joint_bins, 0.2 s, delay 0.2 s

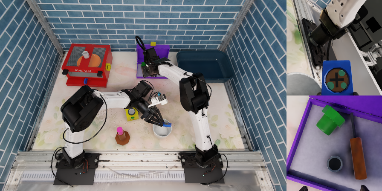R joints 28 132 108 -32 6 9, 521 -53 60, 53 16 -83, 29 -96 0, 54. L joints -47 115 68 -8 79 6, 150 -103 128, -66 -74 -16, -57 35 74, 31. Camera -118 -8 833, 51 -1 -86, -1 -100 1

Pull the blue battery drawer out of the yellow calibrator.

128 128 128 128 129 128 145 128 128 128 127 128 57 0
